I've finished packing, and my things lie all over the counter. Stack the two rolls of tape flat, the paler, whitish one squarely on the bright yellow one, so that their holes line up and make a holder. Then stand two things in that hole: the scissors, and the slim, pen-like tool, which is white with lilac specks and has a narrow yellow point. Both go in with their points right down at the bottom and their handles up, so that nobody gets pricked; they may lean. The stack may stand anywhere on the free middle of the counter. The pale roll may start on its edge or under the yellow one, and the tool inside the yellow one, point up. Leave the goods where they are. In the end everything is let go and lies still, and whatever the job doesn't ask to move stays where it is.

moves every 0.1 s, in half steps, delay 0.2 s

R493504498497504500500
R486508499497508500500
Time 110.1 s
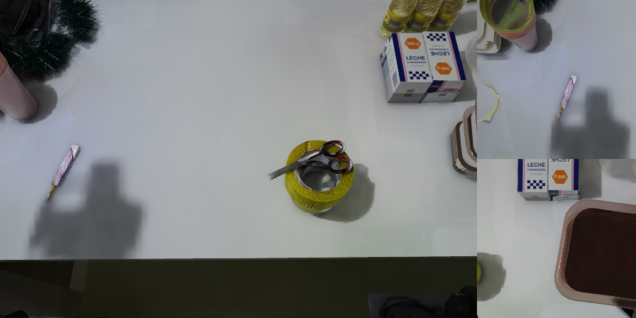C566 R592599323500590545600500501092 L407596315501587550600498501092

R468518497493518501500
R459526494490530501500
R448532493487542501500
R444536491487554501500
R466526492490546501500
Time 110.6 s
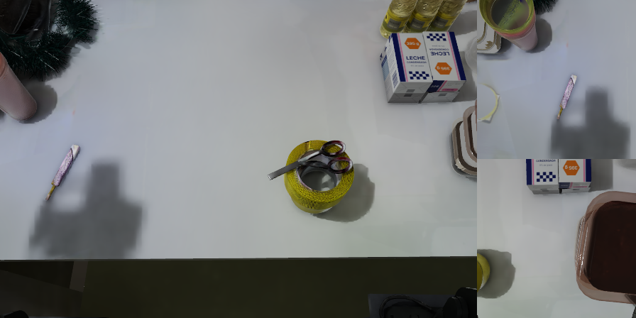C566 R585603323501592540600500497092 L407596315501587550600498501092

R468530494490552501500
R458534492487554501500
R466528495490544501500
R463532498491548502500
R455532495491552502500
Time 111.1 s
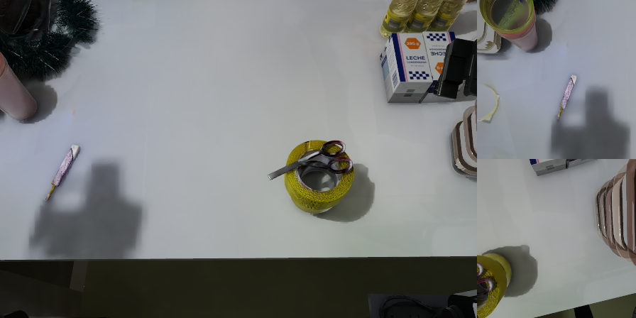C566 R573609321508595530597500474092 L407596315501587550600498501092

R463526495493542501500
R460528498493546504500
R451530496494550505500
R458522498496540504500
R453524499494544505500
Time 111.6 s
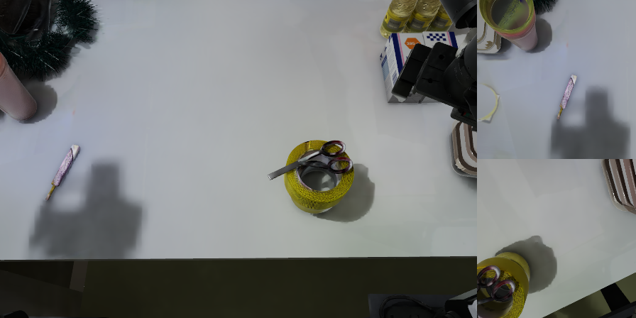C566 R563615320512597519588498452092 L407596315501587550600498501092

R444526497494548508500
R452518500498538507500
R445520498497542511500
R435522496496548514500
R445518498497538511500
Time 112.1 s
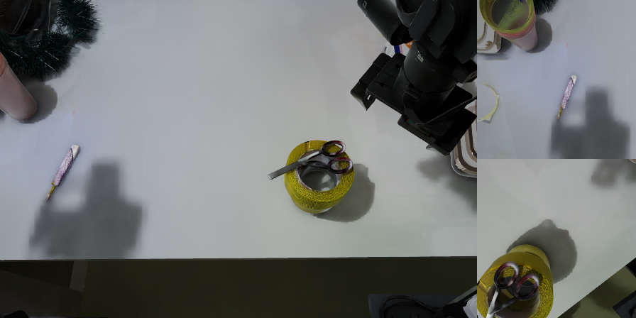C566 R553622319514599510574496433092 L407596315501587550600498501092

R439522498495540512500
R436520501498542515500
R441516500499536514500
R446516500498536513500
R450512502498532513500
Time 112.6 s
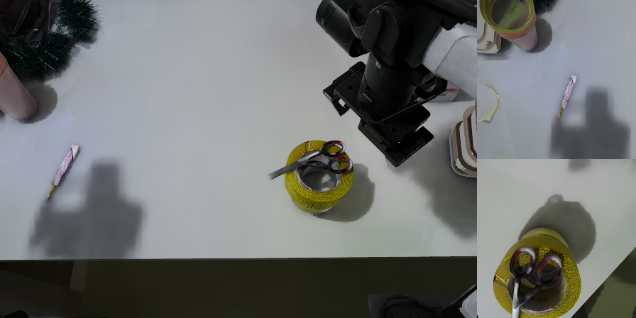C566 R544627318511599503559495420092 L407596315501587550600498501092

R452514503499530511500
R456510502499524511500
R463506501501520510500
R469504501500516508500
R472506501501514507500
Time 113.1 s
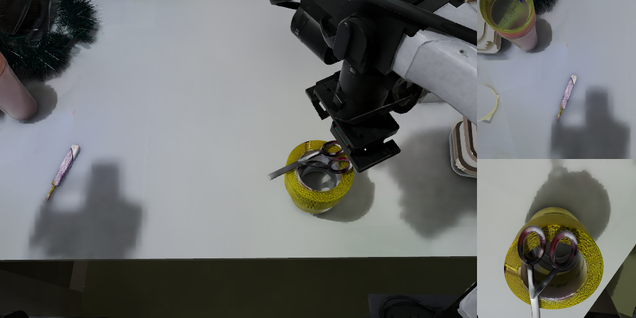C566 R536632317506600499543497410092 L407596315501587550600498501092

R473508503500514506500
R473508500500514506500
R473510500500514506500
R479506500500510506500
R486506499497506503500
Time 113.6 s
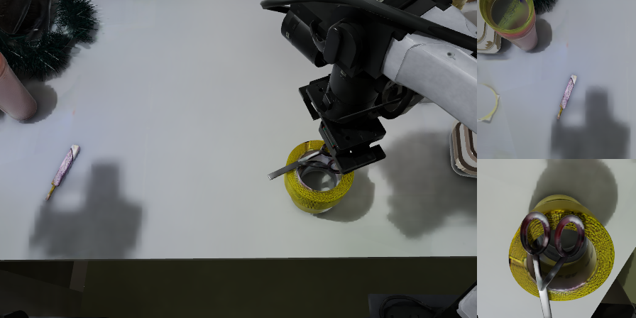C566 R532633317503600499536498407092 L407596315501587550600498501092

R490506498
R492504500
R492502500
R492500500
R493500501
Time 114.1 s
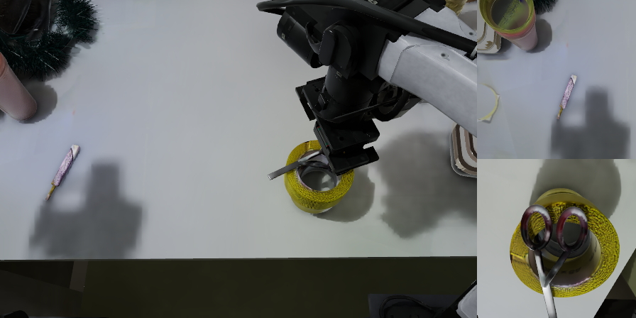C566 R531633317502600498533498406092 L407596315501587550600498501092

R493498501
R496496501
R497496503
hold
hold
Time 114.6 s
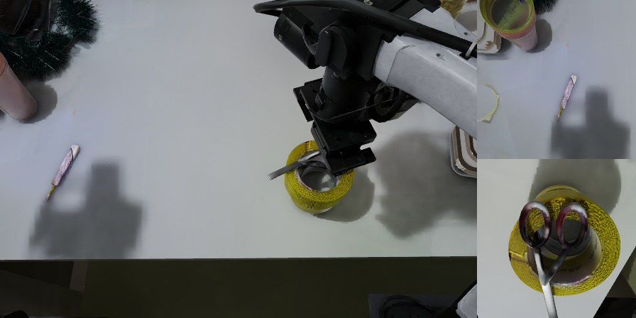C566 R530634317501600498533497406092 L407596315501587550600498501092

hold
hold
R507510502498500507500
R512518505496500514500
R527536503492500524500
R541542501488500532500
